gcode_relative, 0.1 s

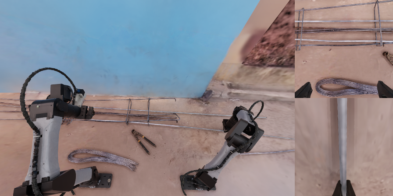R 327 -609 17, -5 -9 -99, -100 8 5, 9. L 277 351 300, 48 1 -88, -2 -100 -2, 93. Camera -53 12 828, 65 -1 -76, 2 -100 2

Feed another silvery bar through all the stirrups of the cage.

T1 G91 G1 X1.1 Y12.7 Z-0.3 A0.0 B0.0 C0.0 S0.0
T2 G91 G1 X0.0 Y0.0 Z0.0 A0.0 B0.0 C0.0 S93.2
